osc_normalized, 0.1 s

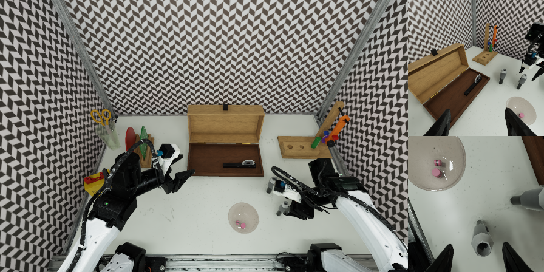R 180 -230 117, 15 40 -90, 94 -35 0, 57. L 236 125 305, 56 -79 -26, -82 -58 -1, 64. Camera -119 57 879, 63 1 -77, 0 -100 -2

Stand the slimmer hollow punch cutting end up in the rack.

[-0.006, 0.005, -0.030, 0.001, 0.016, 0.002, -0.20, 0.000, 0.000, 0.000, 0.000, 0.000, 0.000, -0.36]
